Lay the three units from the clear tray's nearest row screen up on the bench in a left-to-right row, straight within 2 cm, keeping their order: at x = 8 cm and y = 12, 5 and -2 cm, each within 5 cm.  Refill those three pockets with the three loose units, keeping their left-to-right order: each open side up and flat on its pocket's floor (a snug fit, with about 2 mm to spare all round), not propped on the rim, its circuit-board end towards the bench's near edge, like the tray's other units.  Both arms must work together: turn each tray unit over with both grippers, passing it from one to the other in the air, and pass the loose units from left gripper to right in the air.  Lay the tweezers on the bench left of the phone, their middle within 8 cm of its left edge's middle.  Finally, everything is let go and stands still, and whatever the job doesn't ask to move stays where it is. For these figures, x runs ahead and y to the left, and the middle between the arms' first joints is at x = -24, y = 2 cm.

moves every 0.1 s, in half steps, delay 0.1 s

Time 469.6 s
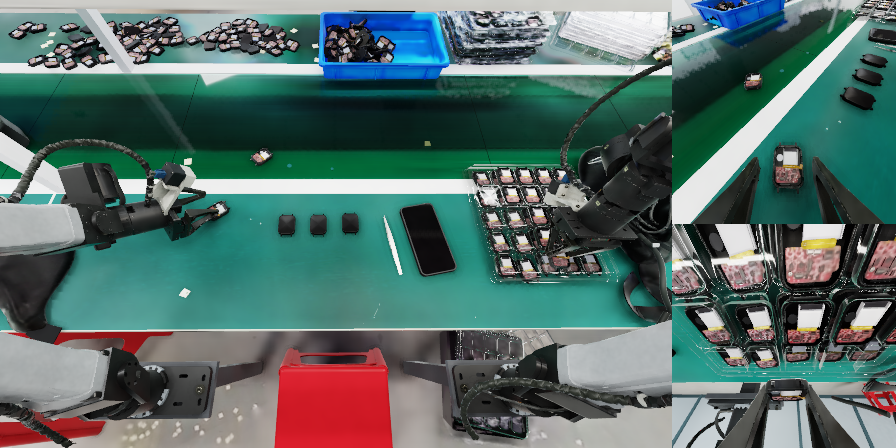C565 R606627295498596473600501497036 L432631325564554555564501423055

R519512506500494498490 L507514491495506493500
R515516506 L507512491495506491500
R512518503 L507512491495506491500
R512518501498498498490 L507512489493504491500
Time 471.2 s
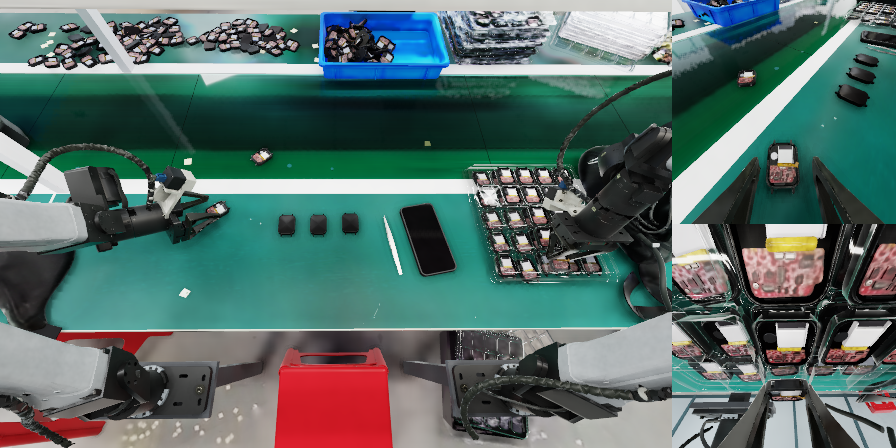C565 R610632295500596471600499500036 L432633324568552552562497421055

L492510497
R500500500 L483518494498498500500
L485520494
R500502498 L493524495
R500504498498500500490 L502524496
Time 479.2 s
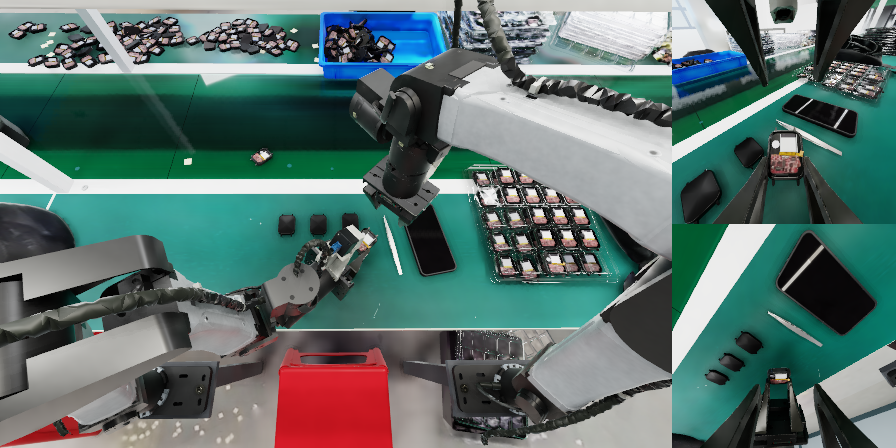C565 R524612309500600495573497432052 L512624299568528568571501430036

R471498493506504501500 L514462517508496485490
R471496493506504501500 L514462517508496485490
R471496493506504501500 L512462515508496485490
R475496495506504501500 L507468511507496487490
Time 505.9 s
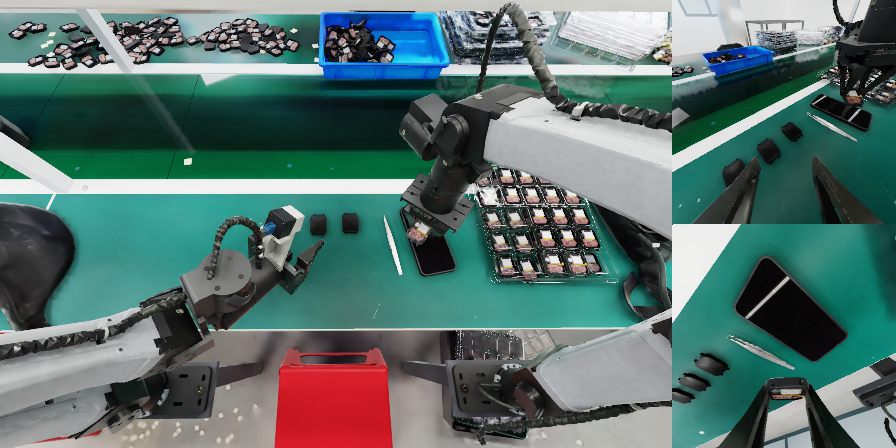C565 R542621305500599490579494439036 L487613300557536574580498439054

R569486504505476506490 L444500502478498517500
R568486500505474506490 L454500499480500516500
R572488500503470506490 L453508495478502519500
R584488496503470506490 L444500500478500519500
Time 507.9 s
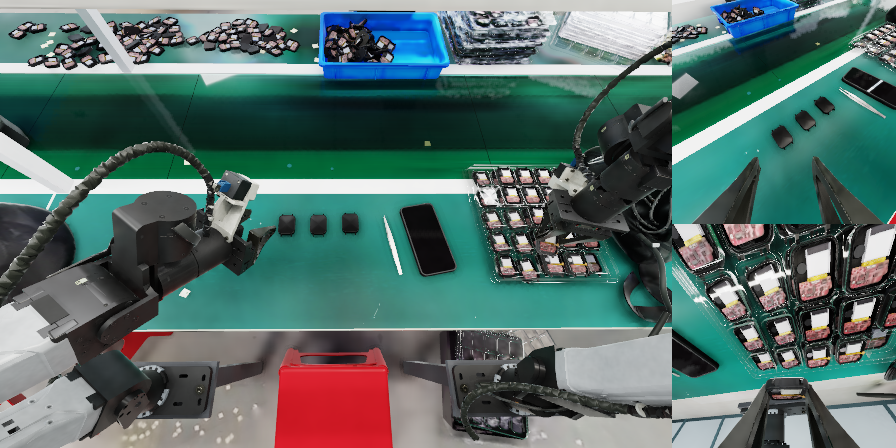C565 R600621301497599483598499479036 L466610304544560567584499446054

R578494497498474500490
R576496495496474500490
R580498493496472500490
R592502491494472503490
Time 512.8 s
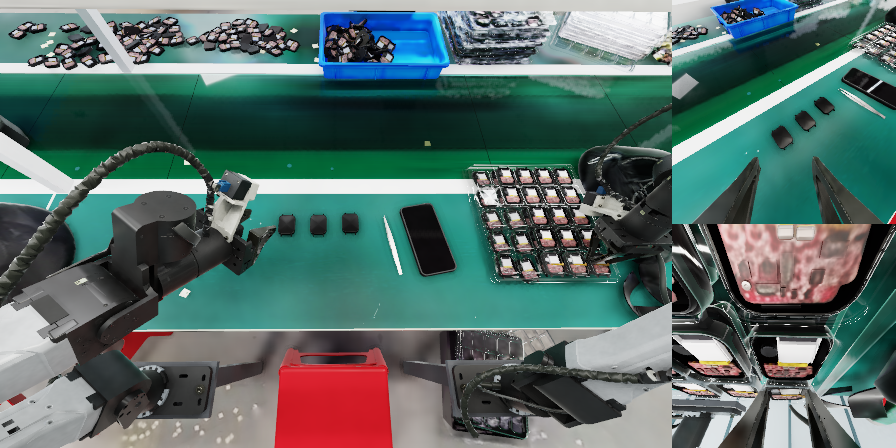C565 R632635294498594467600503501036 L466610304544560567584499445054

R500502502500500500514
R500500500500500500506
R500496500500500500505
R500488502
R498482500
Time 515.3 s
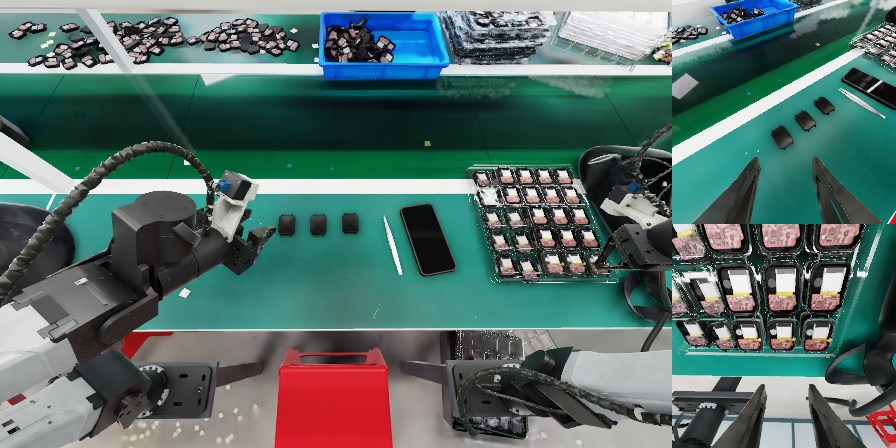C565 R622620288498600491600502500042 L466610304544560567584499445054

R497482510514500496500
R497484510512500497500
R497484508512500497500
R497484508512500497500
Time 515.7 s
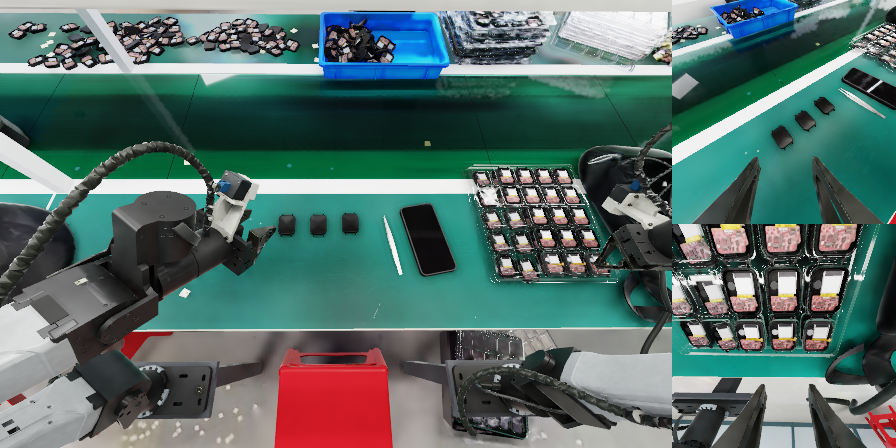C565 R622620288498600492600502500042 L466610304544560567584499445054

R497486506510500497500
R498490504506500499500
hold
hold
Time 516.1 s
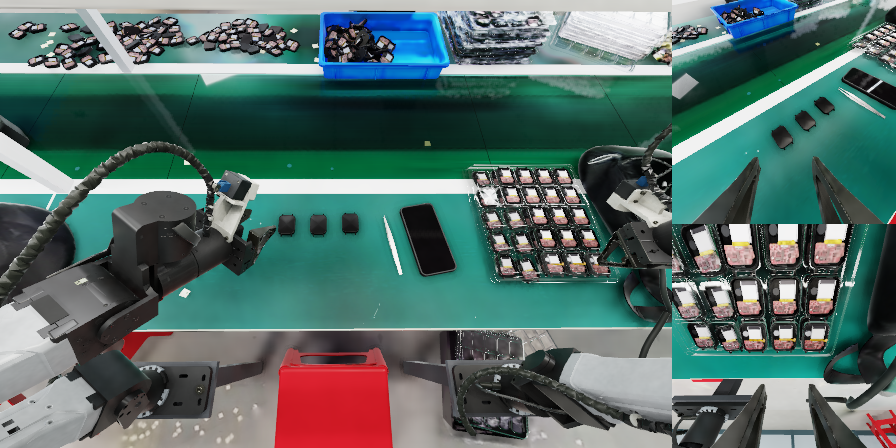C565 R622618289500600497600500500042 L466610304544560567584499445054

hold
hold
hold
hold
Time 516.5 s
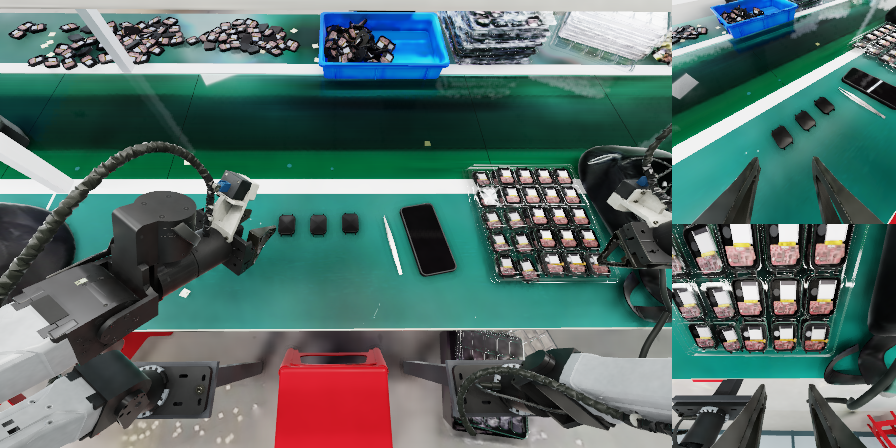C565 R621618289500600498600500500042 L466610304544560567584499445054

hold
hold
hold
hold
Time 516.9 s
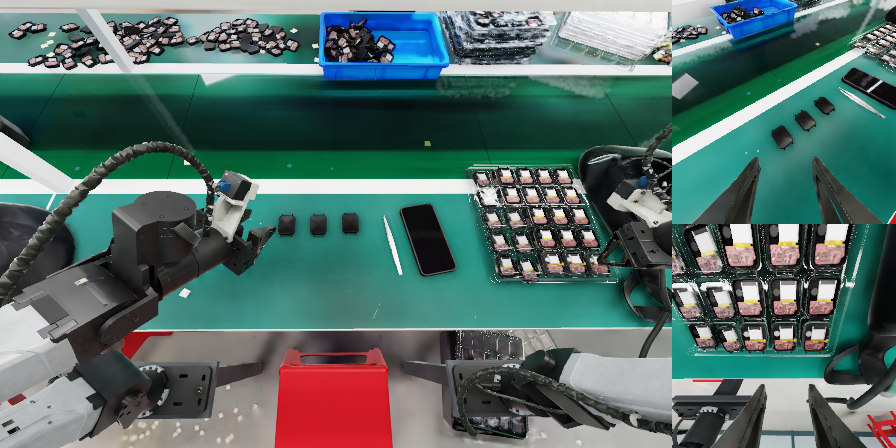C565 R621618289500600498600500500042 L466610304544560567584499445054

hold
hold
hold
hold
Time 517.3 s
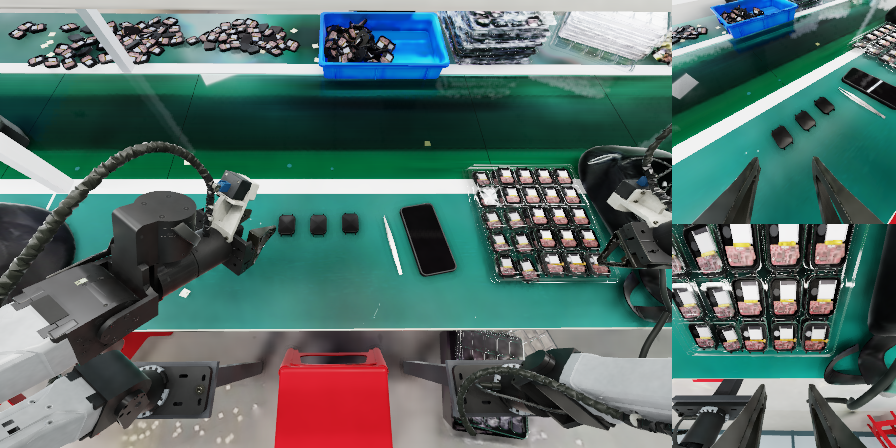C565 R621618289500600498600500500042 L466610304544560567584499446054

done
